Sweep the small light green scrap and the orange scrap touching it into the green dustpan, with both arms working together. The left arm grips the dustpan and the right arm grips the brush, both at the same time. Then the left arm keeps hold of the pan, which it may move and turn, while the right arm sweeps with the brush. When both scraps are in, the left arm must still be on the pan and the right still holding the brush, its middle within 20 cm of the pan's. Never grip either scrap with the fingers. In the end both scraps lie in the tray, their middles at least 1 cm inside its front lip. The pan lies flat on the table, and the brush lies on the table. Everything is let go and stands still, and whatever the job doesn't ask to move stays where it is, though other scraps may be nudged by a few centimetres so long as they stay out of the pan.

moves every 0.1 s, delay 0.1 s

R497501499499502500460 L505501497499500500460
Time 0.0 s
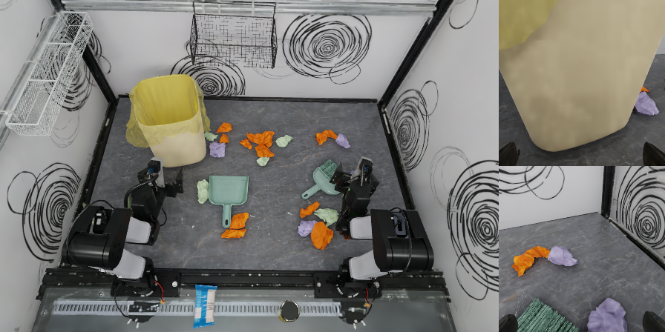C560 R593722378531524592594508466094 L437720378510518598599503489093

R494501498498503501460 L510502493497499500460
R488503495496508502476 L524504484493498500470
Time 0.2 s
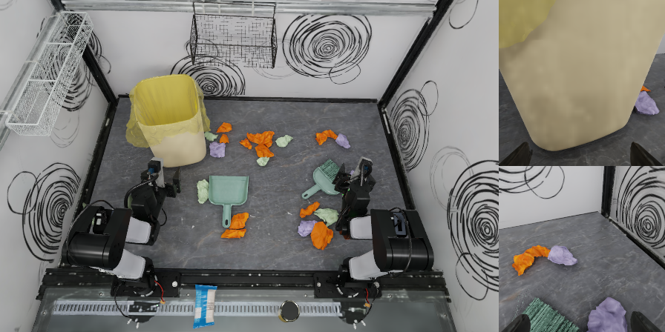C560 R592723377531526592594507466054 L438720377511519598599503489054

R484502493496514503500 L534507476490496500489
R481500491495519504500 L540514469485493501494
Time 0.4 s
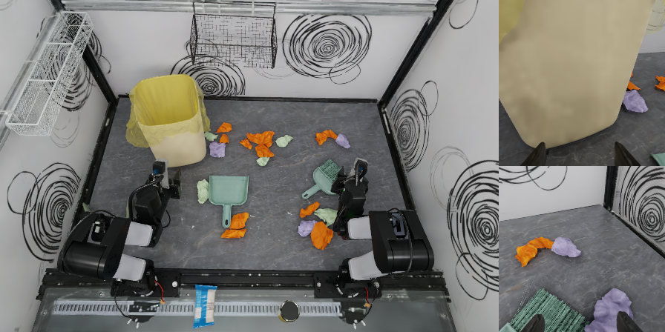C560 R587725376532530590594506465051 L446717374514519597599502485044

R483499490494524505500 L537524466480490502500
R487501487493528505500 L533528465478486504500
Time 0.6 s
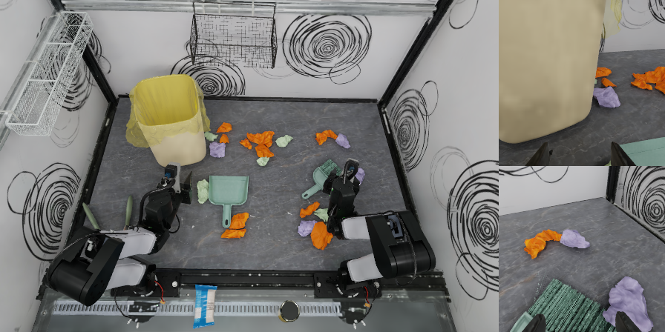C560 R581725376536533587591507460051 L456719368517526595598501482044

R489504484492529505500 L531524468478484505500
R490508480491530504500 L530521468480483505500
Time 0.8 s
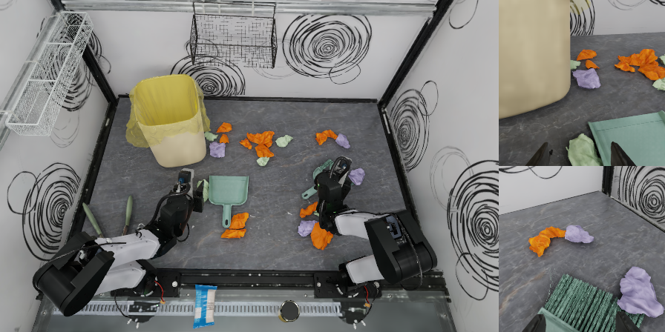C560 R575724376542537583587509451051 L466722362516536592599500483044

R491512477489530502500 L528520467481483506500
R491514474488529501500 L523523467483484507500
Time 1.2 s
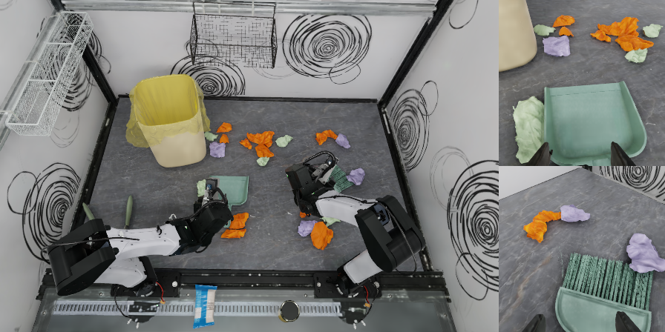C560 R565727375555550567573510433051 L482726351510552585599499489044

R492516469491523496500 L507523480494488505500
R499518471494518494500 L500522488498490505500
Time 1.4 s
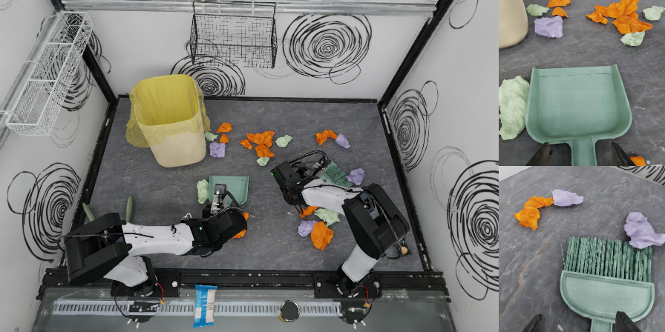C560 R560731373560555558566508425051 L486731348506557582600500493044

R504517477496513493500 L498520495500492504500
R511515485499509493500 L495517502502494503500
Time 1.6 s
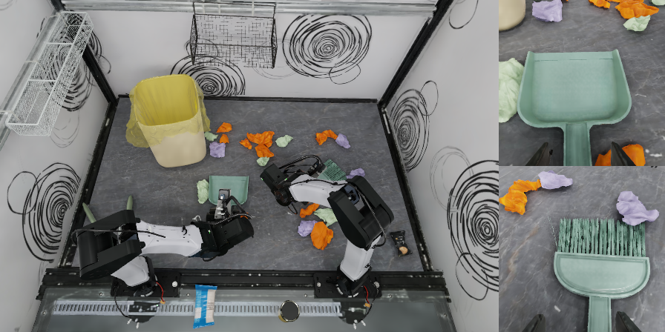C560 R559735370564556552561505421051 L486735346503559581600502495044

R513514493500505494500 L495515506503495502500
R511512498501503495500 L496513508504496501500
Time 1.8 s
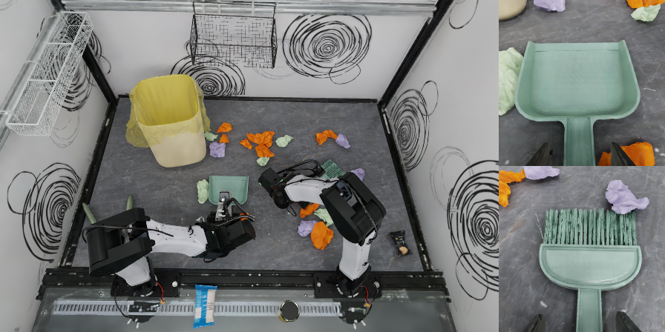C560 R560738369566556550558504419051 L487738346502559580600502496044

R512512499501502494500 L494514508503497502500
R512511499500501494500 L492513507503497503500
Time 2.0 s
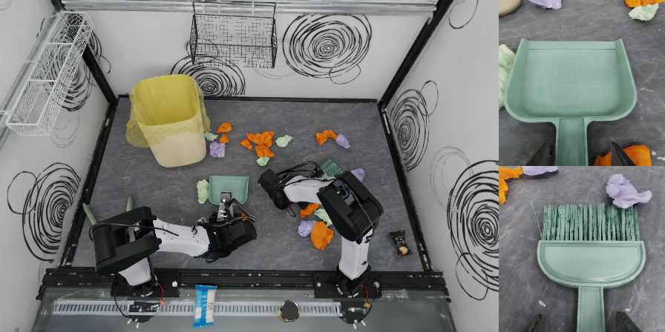C560 R559741369565556551558506419051 L488740347502559581600500497044

R513509498499501493500 L491511506503497504500
R512505498499500493500 L492508505502498504500
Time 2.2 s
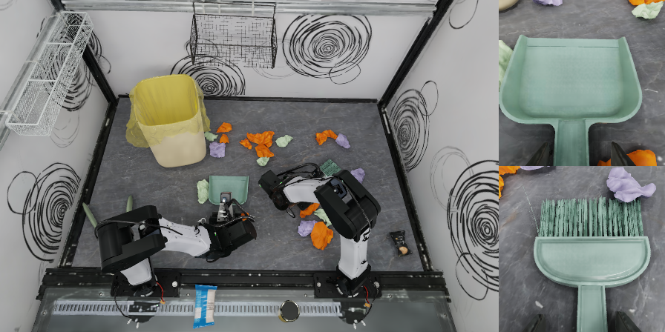C560 R560743370565556551557507418051 L488741347502558581600499498044

R510503497498500493500 L490507504502498505500
R510501496498500492500 L490505503502498506500
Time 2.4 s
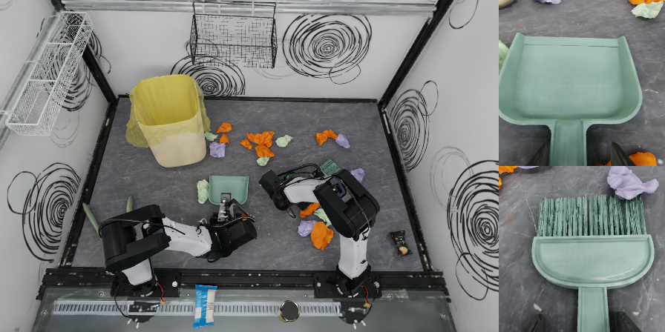C560 R560744370565556551557508418051 L488742348503558581600498498044

R510500495498500492500 L489505502501499507500
R511500495497500492500 L489505501501499507500
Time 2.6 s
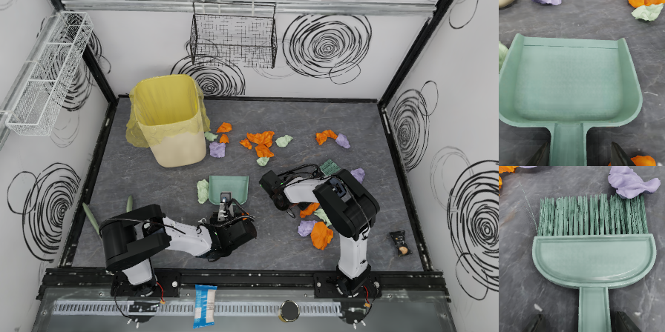C560 R560744370565556551557508418051 L488742348503558581600498498044

R511500495497500492500 L489504501501499507500
R511500494497500492500 L489504501501499507500
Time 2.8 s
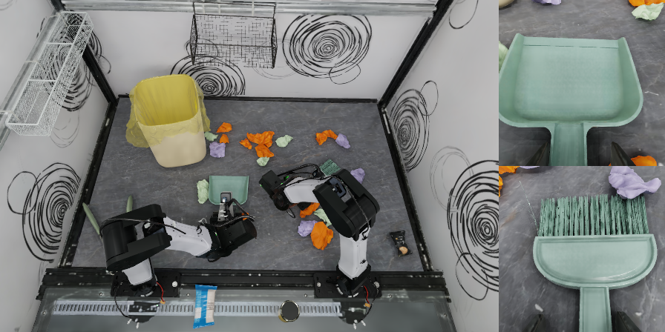C560 R560744370565556551557509419051 L488742348503558581600498498044

R511500494497500492500 L489504501501499507500
R511500494497500492500 L489504501501499507500
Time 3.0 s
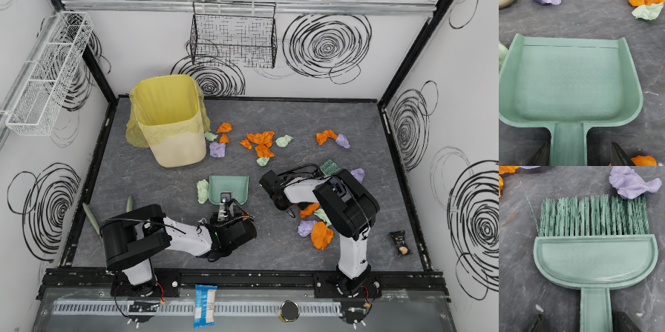C560 R560744370565556552557509419051 L488742348503558581600498498044

R511500494497500492500 L489504501501499506500
R511500494497500492500 L489504501501499506500
R511500494497500492500 L490504501501499506500
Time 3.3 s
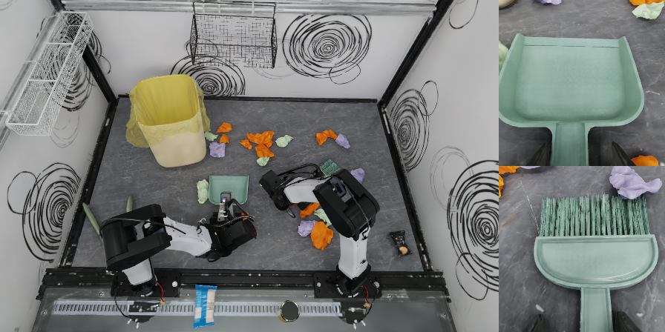C560 R560744371565556552558508419051 L488742348502558581600499498044

R511500494497501492500 L492502501501499505500
R511500494497501492500 L492502501502499505500
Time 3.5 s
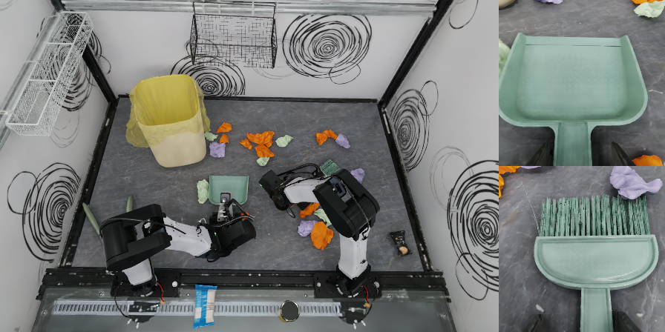C560 R560744371565556552558508419051 L488742348502558581600499498044

R511500493497501492500 L492502501502498505500
R511500493497500492500 L492502501501498505500
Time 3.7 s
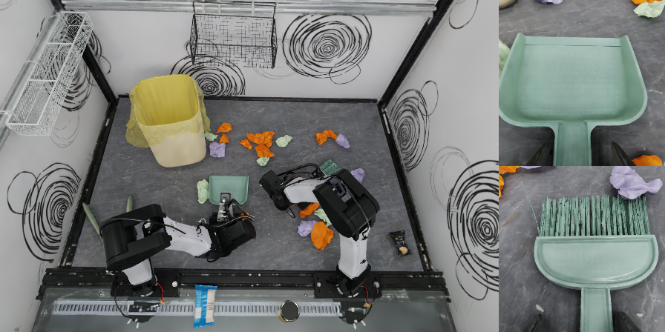C560 R560744371565556552558508419051 L488742348502558581600499498044

R511500493497500492500 L492502501501498505500
R511500493497500492500 L493502501501498505500
R511500493497501492500 L493502501501498505500
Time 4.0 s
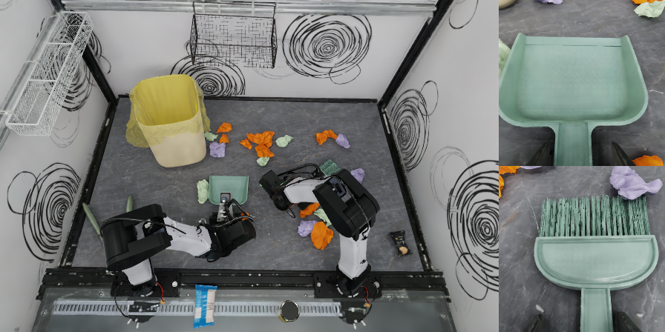C560 R560744371565556552558508419051 L487742348502558581600500498044

R511500493497501492500 L493502501501498505500
R510500494497501493500 L493501501501498504500
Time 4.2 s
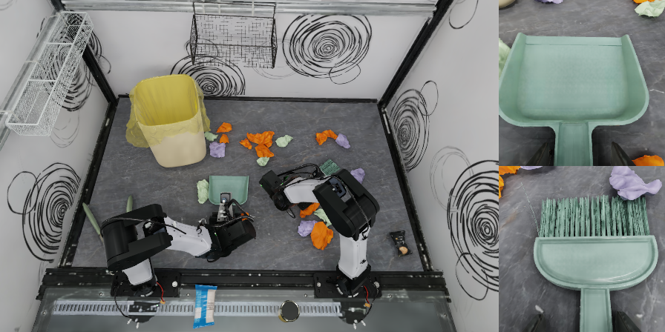C560 R560744370565555552558508419051 L487743348502558581600500498044

R510500494497500493500 L493501501501498504500
R509500494497500493500 L494500501501499503500
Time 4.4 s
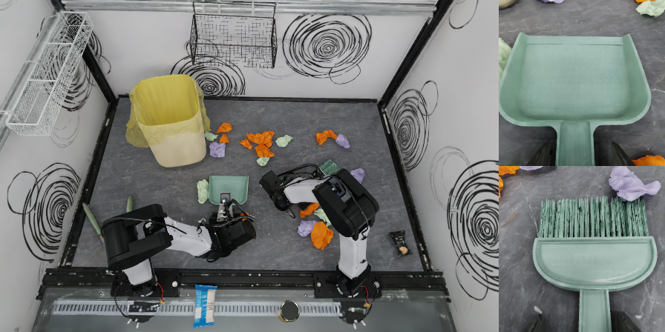C560 R560744370565555552558508419051 L487743348501558581600501498044

R509500494497500494500 L495500501501499503500
R509500494497501494500 L495500501501499503500
R509500494497501494500 L495500501501499503500
R509500494497501494500 L495500501501499503500
R509500494497500494500 L495500501501499503500
R508500494497500494500 L495500501501499503500
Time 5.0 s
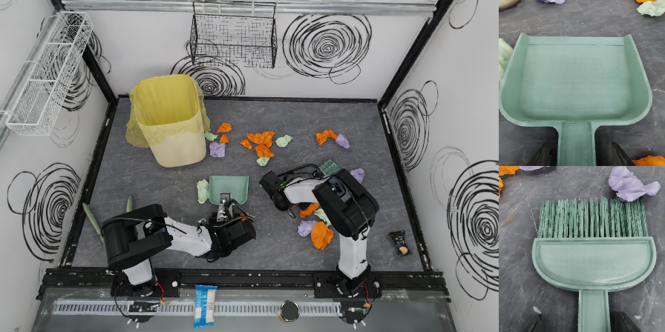C560 R561744370566555552558507419051 L487743348501558582600501498044

R508499495497500494500 L496501501
R507499495497500495500 L497501500
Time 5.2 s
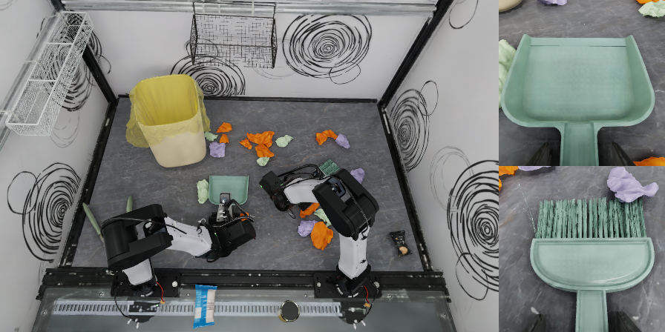C560 R561744370566555551558507419051 L486742348500557582600502499044

R507499495497500495500 L498501500
R506499496498501495500 L498501500
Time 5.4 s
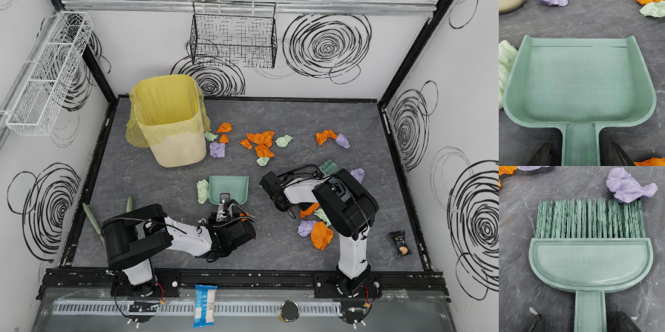C560 R561744370566555551558506419051 L486743348499557582600503499044

R506499496498501496500
R506499497498500496500
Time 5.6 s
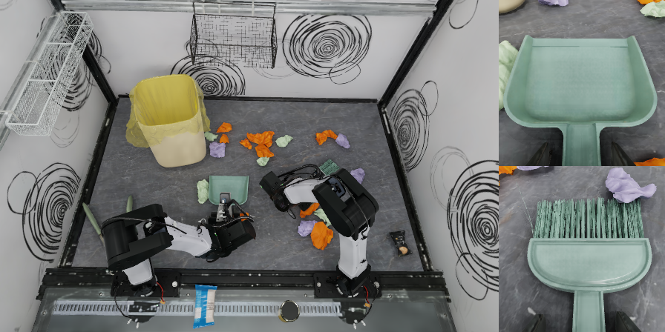C560 R562744370567554551558505419051 L486743348499557582600503499044

R505499497498500497500
R504499497499500497500
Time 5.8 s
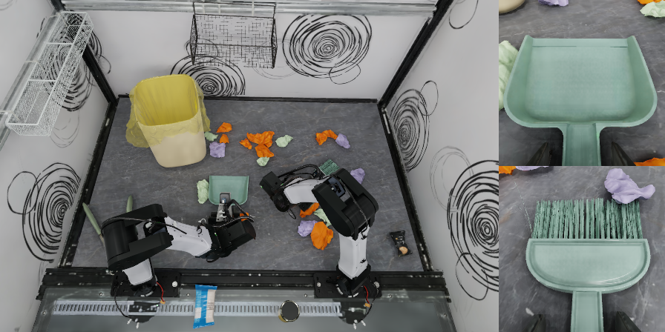C560 R562744370567554551558505419051 L486743348499557582600504499044

R504499497499500497500
R504499497499500497500
R504499497499500497500
R504499497499500497500
R504499497498500497500
R504499497499500497460 L500501500500500500468
R504499497499500497460 L500501500500500500468
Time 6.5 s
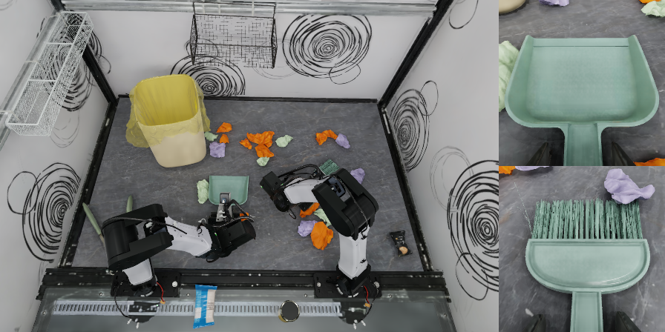C560 R562744370567554551558505419031 L486743348499557582600504499028

R504499497499500497479 L500500500500500500483
R504498498499500497487 L500500500500500500486
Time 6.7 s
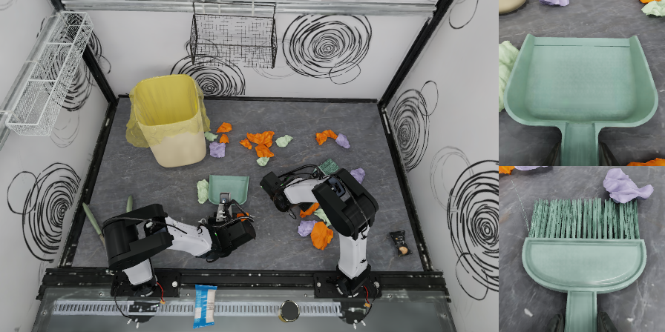C560 R562744369567554551558505418024 L486743348499557582600504499026

R504499498499500497487 L500500500500500500486
R503498498499500497487 L500500500500500500486
R503499498499500497490
R504499498499500497490
R501497496499500497490 L500497500
R499496495499500497490 L500494500
R494490491499500497490 L502486501500502500490
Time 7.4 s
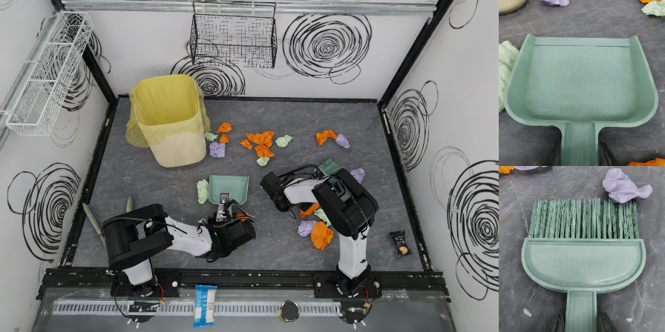C560 R562744369568554550558504418024 L485743348498557582600504499026

R488483488 L503479503499503500490
R485462491 L511474510499511499490
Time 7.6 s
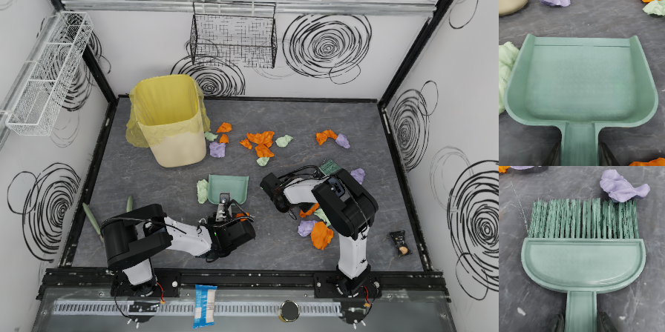C560 R561743367568554549558502418024 L484742349497557582600507499026

R487444495500500500490 L521473517498518497490
R480434505494496505490 L532479523497527497490
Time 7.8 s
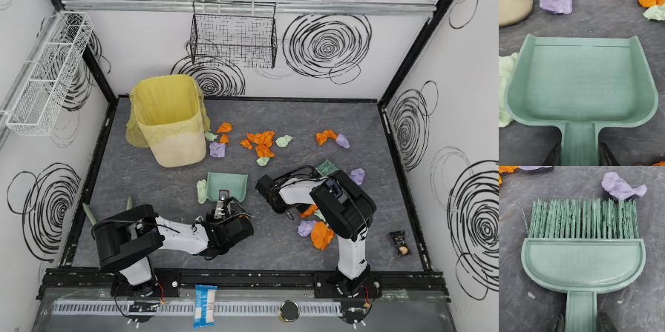C560 R558738367568554550558501419024 L484738351500558582600508495026

R469431513489492510490 L540484526496535497490
R454439520481486515490 L542489522496535496490
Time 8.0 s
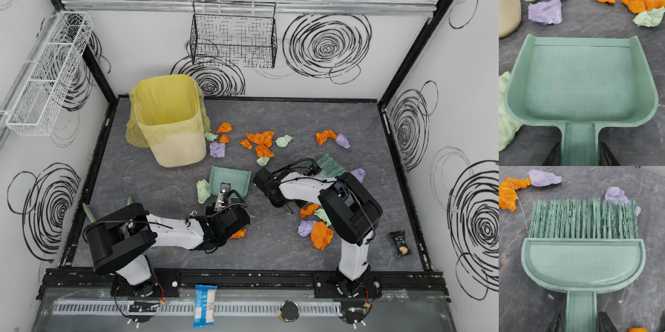C560 R553727370564558551559505420024 L486738356507561579598509484026

R447450522474482516490 L544490518496534495490
R445461520470479516490 L541492510497526494490
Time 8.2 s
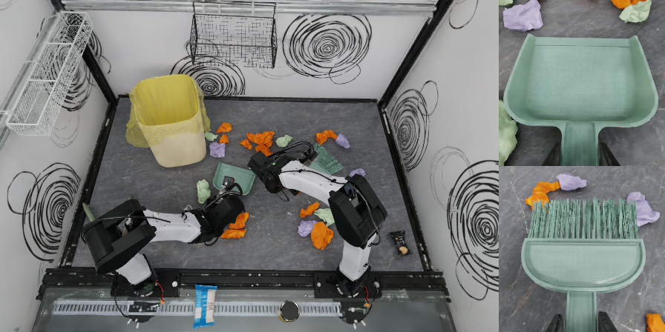C560 R544717376553568551565507424024 L488739359516564575595510471026

R446473518469478515490 L537493507498519493490
R449488512468478514490 L529495501498514494490
